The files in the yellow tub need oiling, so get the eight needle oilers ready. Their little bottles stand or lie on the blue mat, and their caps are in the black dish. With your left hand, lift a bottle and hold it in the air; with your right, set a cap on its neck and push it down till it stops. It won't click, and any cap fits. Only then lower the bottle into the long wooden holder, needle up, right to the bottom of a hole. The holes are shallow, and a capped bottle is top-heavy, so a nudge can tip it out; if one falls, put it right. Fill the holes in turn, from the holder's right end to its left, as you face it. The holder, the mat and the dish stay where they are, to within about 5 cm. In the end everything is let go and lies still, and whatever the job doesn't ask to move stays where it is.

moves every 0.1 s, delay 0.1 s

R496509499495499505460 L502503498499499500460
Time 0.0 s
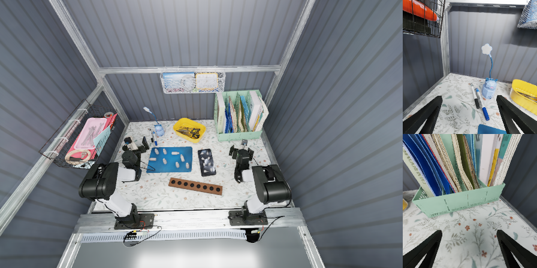C551 R565698383523530592597500476092 L396681389481498598598490519093

R491518498490498509460 L504505495497499499460
R481524499483498519460 L513511488494499499465
R473524502480499526477 L523516481492500498486
R465516503477501533486 L532517476490501498492
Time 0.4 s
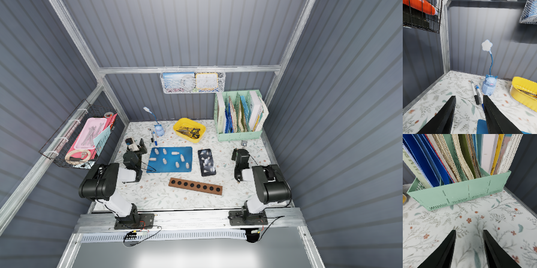C551 R563704383520543588597506475039 L398684387481502598598491520044

R459514499474503536500 L534518474489501498500
R457511493471507537500 L536520474488502499500
R456508488468509536500 L536522474486503500500
R456506483465513535500 L537523476485504502500
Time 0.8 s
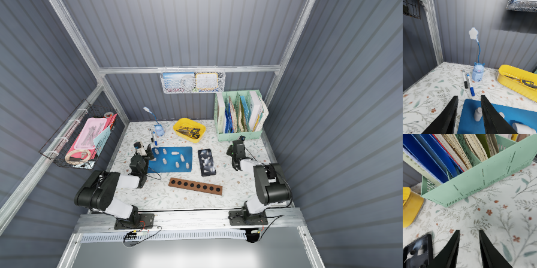C551 R551705386504563577590532470031 L412688380487512598599492514040

R456507480462515534500 L536523477485505503500
R456509477459518531500 L536526478486506504500
R457509474456520528500 L535528479485507505500
R459507474455522525500 L530528483488507505500
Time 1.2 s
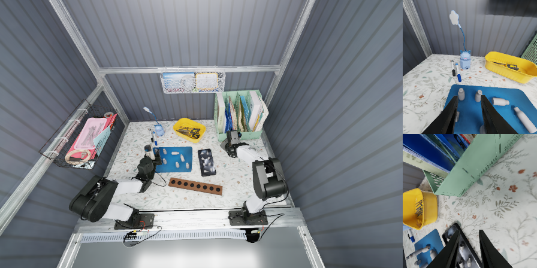C551 R537702387488582557571547448031 L427694373496524597600496505040

R460505474455523522500 L525524486491507504500
R462507475455525519500 L514518493495504502500
R463508475454526516500 L506517496497501501500
R465511478455526512500 L500513497497499500500
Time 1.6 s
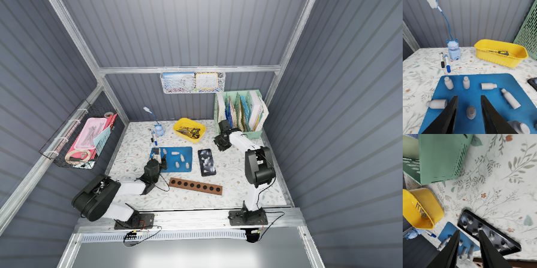C551 R524702387476593528547536420031 L435700369503533594600501497040

R467512480456526509500 L499507498
R472515484463522506500
R477516487469518504500
R486517487479511502500
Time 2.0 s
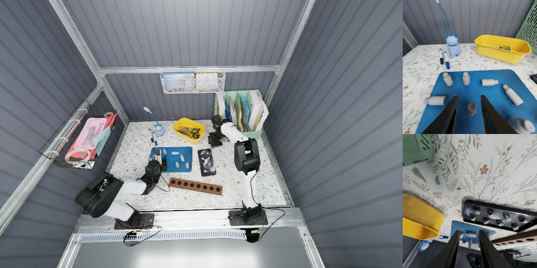C551 R514705389469595504525512404031 L435703369503535594600501497040

R493516490487505500500
R498510489492502499500
R499506490494501499500
R499505491494500499500
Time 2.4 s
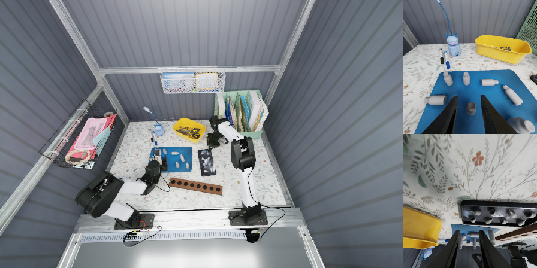C551 R511709389468595497518503402031 L435703369502535594600501497040

R499505491495500499500
R499505491495500499500
R499505491495500499500
R499505491495500499500
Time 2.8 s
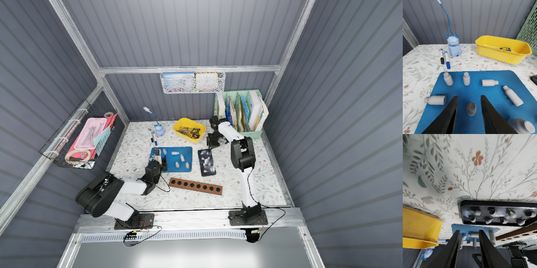C551 R511709389468595497518503402031 L435703369502534594600500498040

R500504493495500499500
R501502495497500500500
hold
R500497501
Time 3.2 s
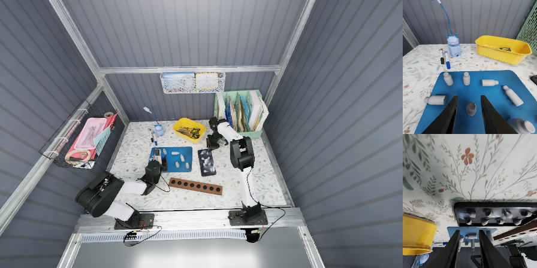C551 R511710386469595492518498402031 L435703369502534594600500498040

R500497501
R501497501
R501497502
R500497502
R500498501
R500498501
R500498502
R500498501
R500498501
R500498501
R500498501
R500498501
R500498501
R500498501
R504499498501498493500
R509501495502496485500
R507498494504490474500
R503496492506484465500
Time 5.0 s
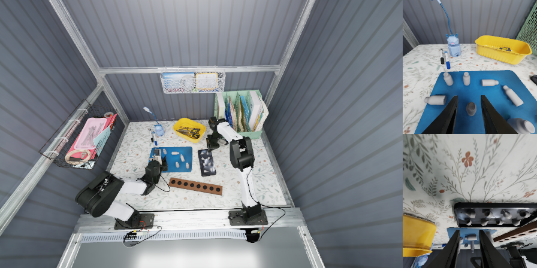C551 R511710386474596493520498402031 L435703369502534594600500498040

R492494497510479462500
R487502498511477459500
R487518498509479464500
R488526499508482469500
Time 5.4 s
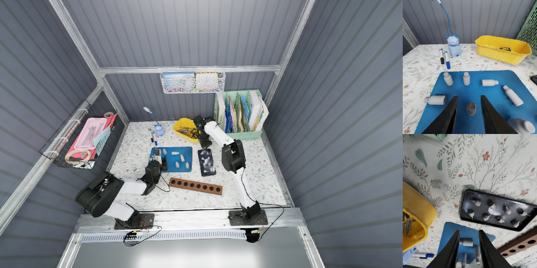C551 R502704387502600506540505408031 L435703369502534594600500498040

R496528496504488478500
R500525496501493486500
R506519499500497490500
R509517500499498492500
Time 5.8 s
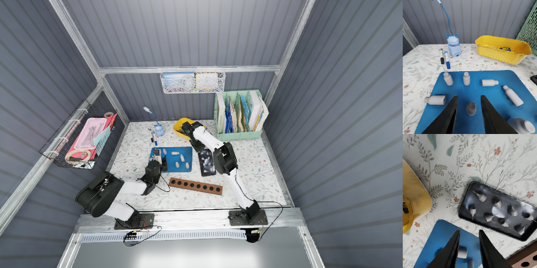C551 R496708384516598513552503415031 L435703369502534594600500498040

R509516500499499493500
R509516500498499493500
R509516500498499493500
R509515500498499493500
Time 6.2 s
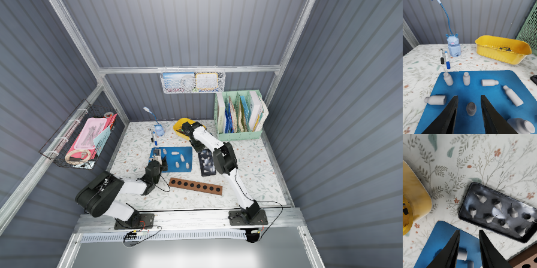C551 R496708384517598513552503415031 L435703369502534594600500498040

R507514499498499494500
R505510498498499496500
R504504499
R503501499
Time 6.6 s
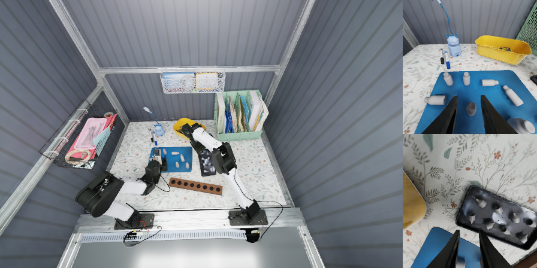C551 R498712385522597513553499415031 L435703369502534594600500498040

R501501498
R500501498
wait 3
R500502500 L501500500501500500500
R500503501501500501500 L501500501502500499500
R501504503 L503502501503500499500
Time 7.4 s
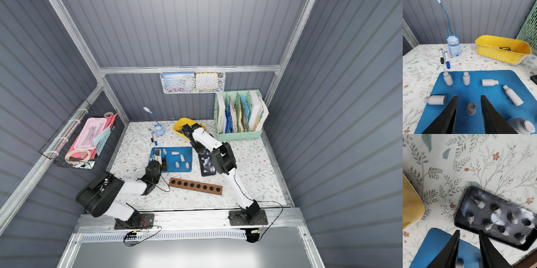C551 R498712384523597512553498415031 L435704369502535594600500498040

R500504505502501502500 L503501502505500498500
R498504508504501503500 L504502503505500497500
R498508508504501503500 L503504503506499497500
R498510507504501503500 L502506504505499497500
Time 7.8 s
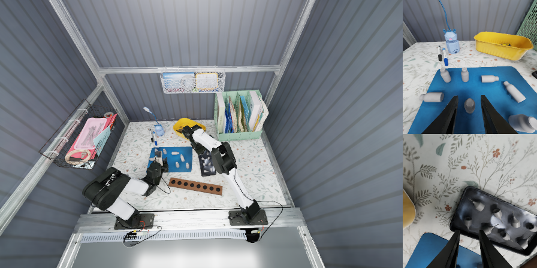C551 R499716383524597510553496415031 L436708368503535594600501497040

R497508508504501503500 L501508503504499498500
R496505509504501503500 L500506503504499498500
R497504508504501503500 L500505503504499498500
R498504506503501502500 L499504502503499498500
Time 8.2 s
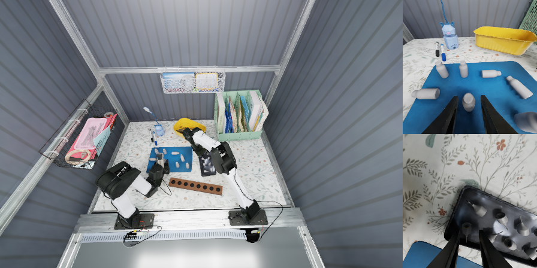C551 R499720383524597510553496415031 L437714368503536593600502496040

R499505505502501502500 L499503502503499498500
R498502505502501502500 L499501502502499498500
R498502505502501502500 L499501502
R498502505502501502500 L499498502
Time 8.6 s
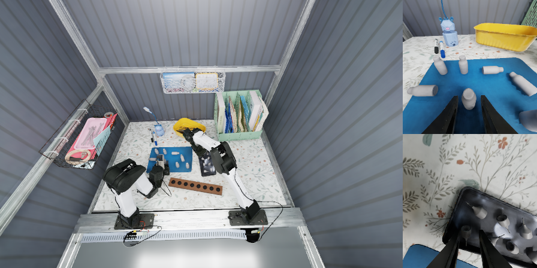C551 R500721383524596510553496415031 L436717368503536593600502496040

R498502505502501502500 L500498502
R498502505502501502500 L500497502
R498502505502501502500 L500497502
R498502505502501502500 L499497502
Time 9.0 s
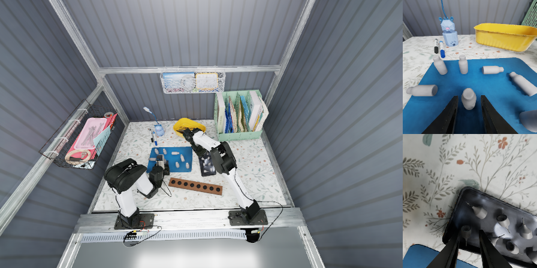C551 R500721383524596510553496415031 L436717368503536593600502496040

R498502505502501502500 L499497502
R498502505502501502500 L500498501
R498502505502501502500
R498502505502501502500
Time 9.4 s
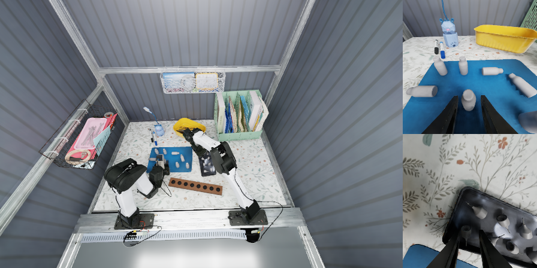C551 R500721383524596510553496415031 L436716368503535594600501497040

R498502505502501502500
R498502505502501502500
R498502505502501502500
R498502505502501502500
R498503506
R497504507
R496504508
R495504509502501502500
R495504509502501502500
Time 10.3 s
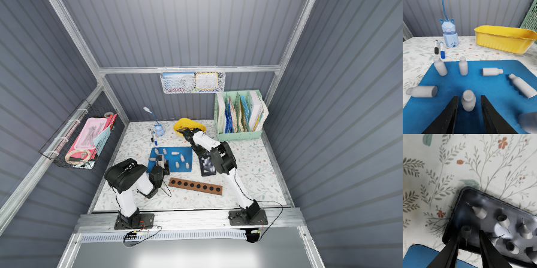C551 R500721383524596510553496415031 L437716368503534594600500497040

R496504509502501502500
R496504507502501502500
R496504507502501502500
R496504507502501502500
R496504507502501502500
R496504506
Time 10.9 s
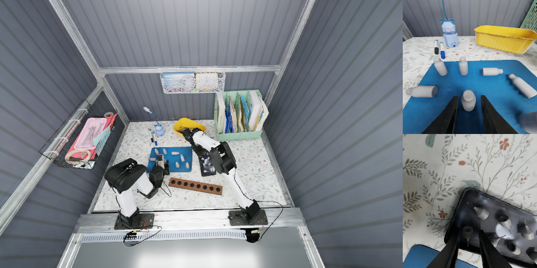C551 R500721384524596511553496415031 L436716368503534594600500497040

R496504505
R497504504
R497504504
R498503502
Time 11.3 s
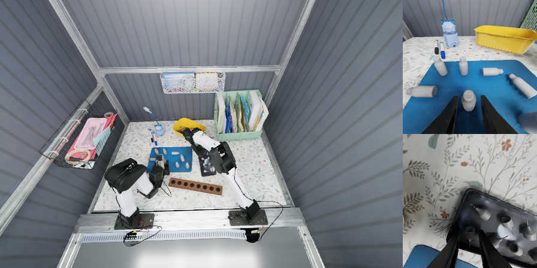C551 R500721385524596512553497415031 L436716368503534594600500497040

R498503501
R498503501
R498504501
R498503501500500501478 L500500500500500501475
R498503500500500501478 L500500500500500501475
R500503498499500501489 L500500500499500501487
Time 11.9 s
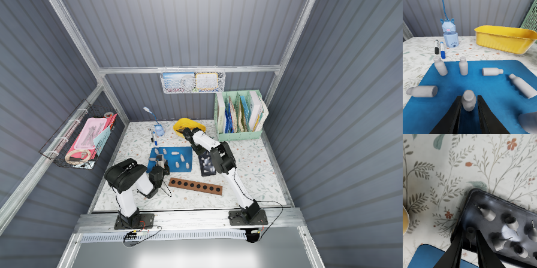C551 R499722386523596514553500415018 L436716368503534594600500497024

R501503495497500500495
R501503495497500500495
R501503495497500500495
R504498491495500498505 L500503498496501502506
R508493486493501497500 L500506495493502504500
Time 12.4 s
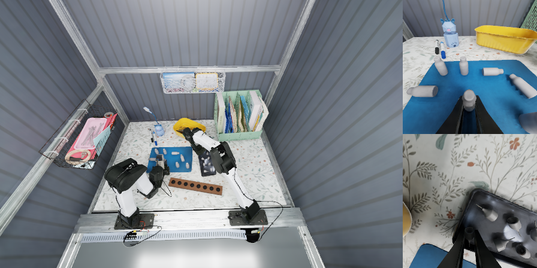C551 R498722387522596514553500415015 L436716368502535594600500497019

R504476481491501498500 L507498490491507504500
R500459475489500500500 L516489486490513504500
R486442465486499511500 L530472480494521501500
R474429455483499521500 L542461474497528499500
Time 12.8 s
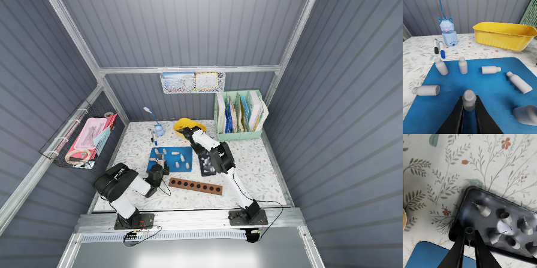C551 R498719384522597508552495415015 L437712366506539592600502493019

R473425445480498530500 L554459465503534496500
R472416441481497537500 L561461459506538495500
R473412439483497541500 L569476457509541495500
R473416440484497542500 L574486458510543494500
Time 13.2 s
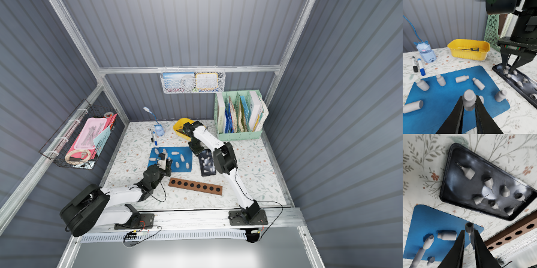C551 R490705371497599488554492416012 L453696357536531588593498463019

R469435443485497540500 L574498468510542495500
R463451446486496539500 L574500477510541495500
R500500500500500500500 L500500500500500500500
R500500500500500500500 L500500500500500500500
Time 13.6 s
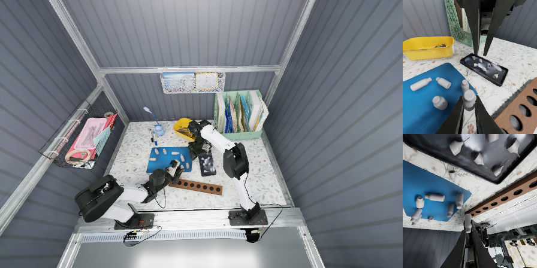C551 R484693357467590472555495417010 L471704348564534569574498432019

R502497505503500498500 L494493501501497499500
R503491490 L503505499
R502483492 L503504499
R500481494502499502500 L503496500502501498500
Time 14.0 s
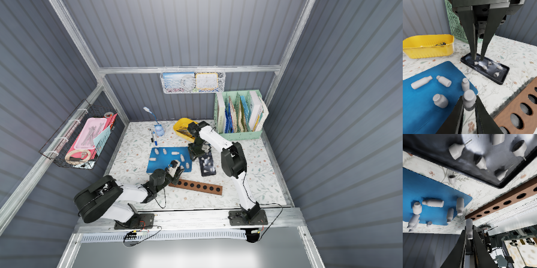C551 R484697358470591472555493417010 L469704348562535570575499434019

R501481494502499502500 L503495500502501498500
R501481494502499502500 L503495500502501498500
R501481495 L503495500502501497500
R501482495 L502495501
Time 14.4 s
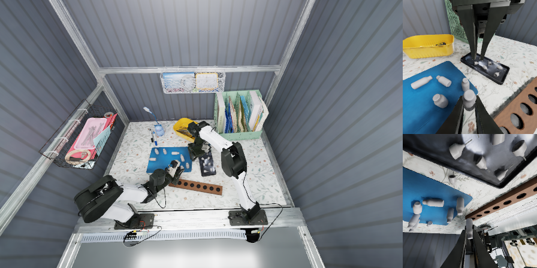C551 R484697358470591472555493417010 L470704348562535570575499434019

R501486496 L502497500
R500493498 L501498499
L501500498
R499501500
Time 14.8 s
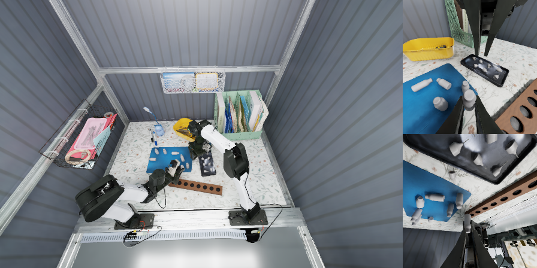C551 R485692357468591474555495417010 L470703348563532571575498434019

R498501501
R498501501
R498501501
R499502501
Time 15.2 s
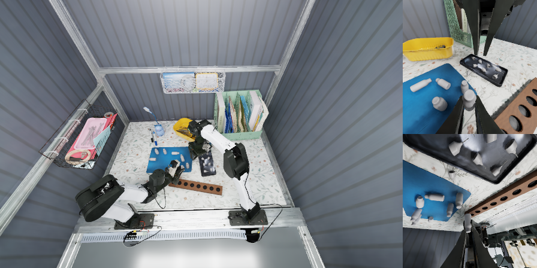C551 R485692357468591474555495417010 L470703348563532570575498433019

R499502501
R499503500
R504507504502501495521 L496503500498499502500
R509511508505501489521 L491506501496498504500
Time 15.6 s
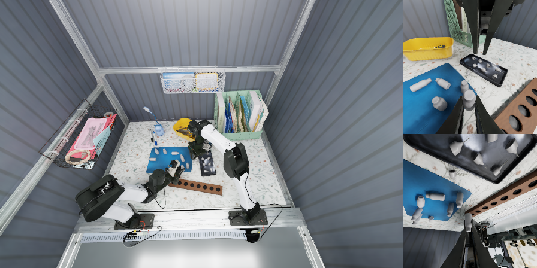C551 R485692357468591474555496417014 L470703348563532570575498433019

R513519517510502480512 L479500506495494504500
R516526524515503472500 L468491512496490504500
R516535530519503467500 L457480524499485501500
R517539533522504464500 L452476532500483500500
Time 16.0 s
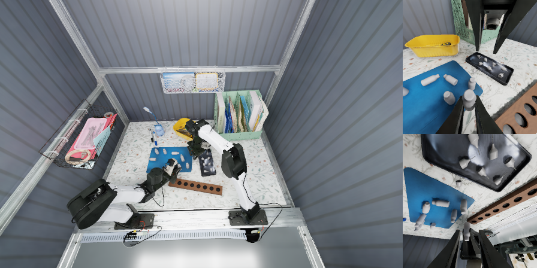C551 R486694361481597484555497416030 L464701350558535574579497439019

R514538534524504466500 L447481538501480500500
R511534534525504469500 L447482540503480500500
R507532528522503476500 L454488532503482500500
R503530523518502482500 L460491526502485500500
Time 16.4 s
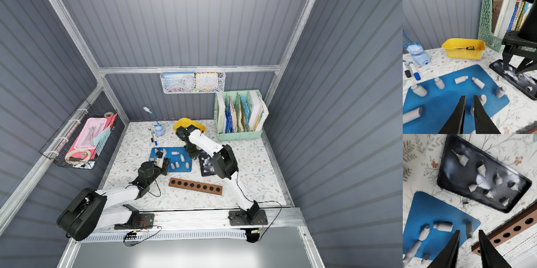C551 R487705368510599502554497416030 L446697361540534585591497458016

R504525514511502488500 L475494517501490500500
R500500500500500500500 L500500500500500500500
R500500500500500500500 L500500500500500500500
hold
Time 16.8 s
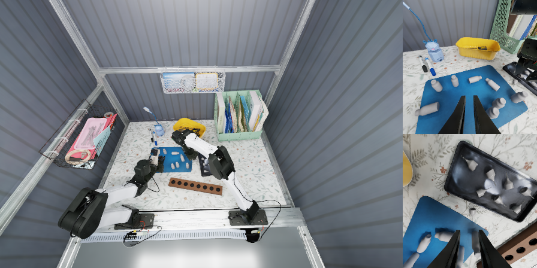C551 R485709370517598511555500416030 L439698365532535588594497466016

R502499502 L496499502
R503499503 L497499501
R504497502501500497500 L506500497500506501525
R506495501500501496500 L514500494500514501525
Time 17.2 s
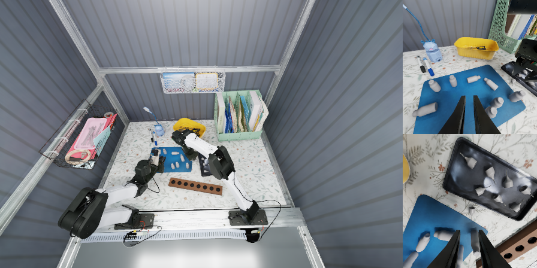C551 R485709370516598510555499416030 L440698364534535587594497465021

R504493506502501496500 L524501488501525502515
R501495511503501495500 L531502483502534503500
R504507512504502493500 L533503482504538503500
R507518510505503491500 L533501482506539502500
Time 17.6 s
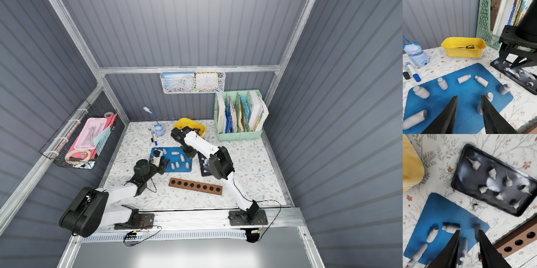C551 R483704372514598513555503416030 L445699361551535579585497447041

R515526503503502491500 L525502489507531501500
R517529500502502492500 L518500496509523500500
R516522499501501493500 L509502502507512500500
R512507502503501496500 L502502505504504500500
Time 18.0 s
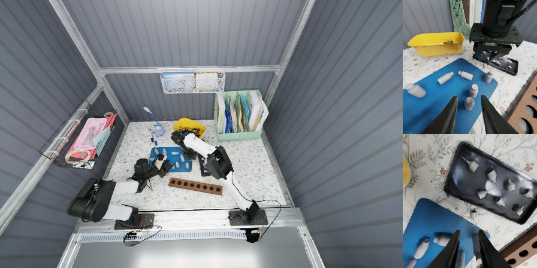C551 R486712370521597510554497416030 L451705357570537562568496426041

R508496506505501498500 L500496507504501500500
R508495506505501498500 L499494506504501500500
R508493506505501498500 L499494505504501500500
R508492506505501498500 L500494505503501501500
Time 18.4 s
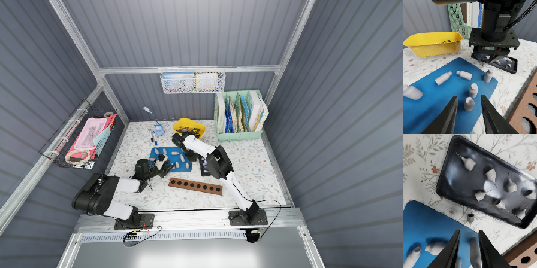C551 R486715370522597510554496416030 L451706358571536561566496425041

R508492506505502498500 L500495504503501501500
R508491506505502498500 L500495504
R506492505504501498500 L500495504
R504495504503501499500 L500496504
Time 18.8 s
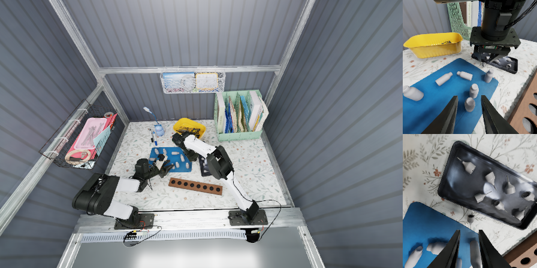C551 R487713371523597512554498416030 L451705358571535561566498425041

R503499502 L500497502
R502502500
hold
hold
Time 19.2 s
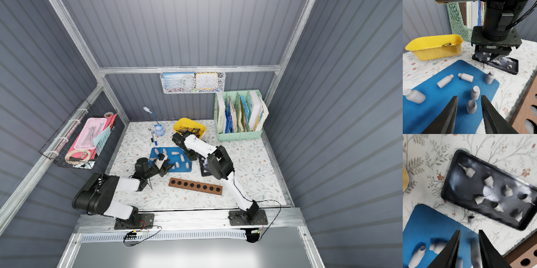C551 R488712371524596514554499416030 L451705359571535561565499424041

hold
hold
hold
hold
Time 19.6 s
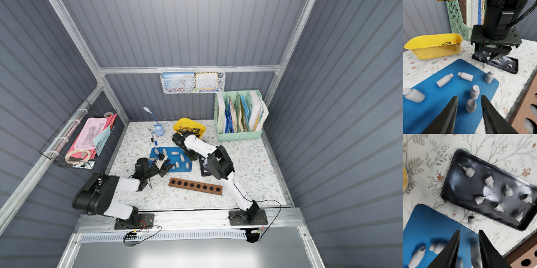C551 R488713371524596514554499416030 L451705359571535561565499424041

hold
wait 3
R498502500499501502500 L501500501502500499500
R497504501499503503500 L502499502504500499500
R497510501499503504500 L502504502505500499500
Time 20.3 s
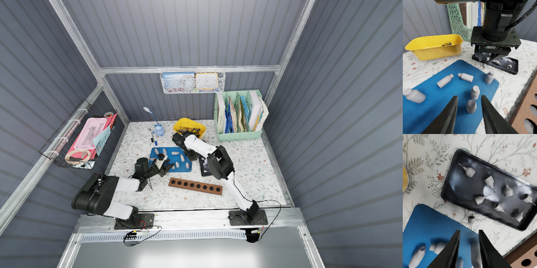C551 R488713371523596514553499415030 L451704359571534561565500424041

R498515501499503503500 L502513501504500499500
R499519500498502502500 L502521498501500500500
R497518501 L501523495
R497517501 L501519495500500500500
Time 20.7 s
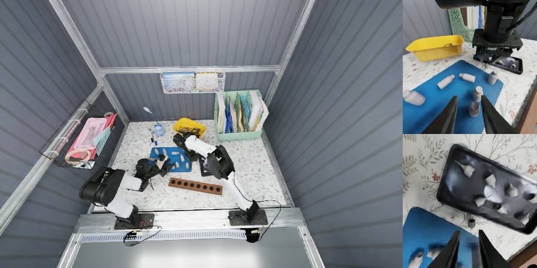C551 R488716372522597513551500414030 L451708360571532562566501425041

R499518499 L500518495499500500500
R499517498 L501517494
R499515498498500500500 L500516493498501500500
R499511499 L501515492497501500500
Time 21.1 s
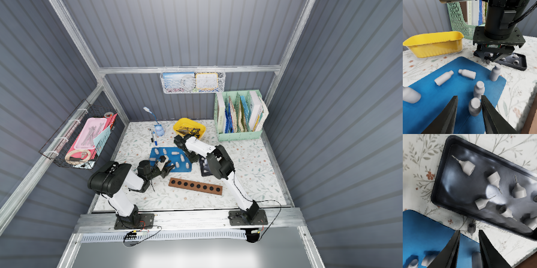C551 R488719371522597513551500414030 L451712360571533562566501425041

R499510498 L501513492496501500500
R500510497 L500511492497500500500
R500509497 L500510492497500500500
R500508498 L500509492497500500500
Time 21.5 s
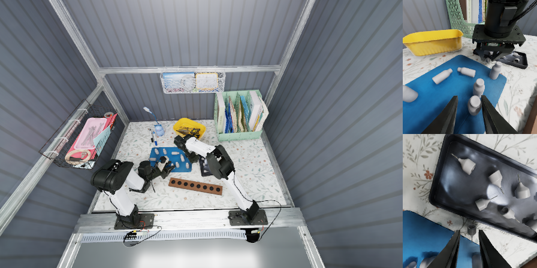C551 R488720371522597513551500414030 L451714360571533562565501424041

R499507498 L500509492497500500500
R499507498 L500509492496500500500
R500506498 L500510492496500500500
R500506498 L500509493496500500500
